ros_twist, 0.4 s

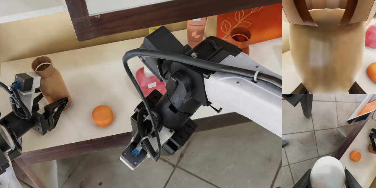R 198 -6 143, 4 46 -89, 75 58 33, 51. L 428 178 43, 63 -74 -24, -75 -66 3, 58. Camera -114 33 759, 56 -7 -82, -22 -97 -7

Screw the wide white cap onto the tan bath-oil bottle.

right_twist: {linear: {x: 0.000, y: 0.000, z: 0.000}, angular: {x: 0.00, y: 0.00, z: 0.00}}
right_gripper: {position: 0.011}
left_twist: {linear: {x: 0.002, y: 0.001, z: -0.002}, angular: {x: 0.01, y: 0.00, z: 0.00}}
left_gripper: {position: 0.085}
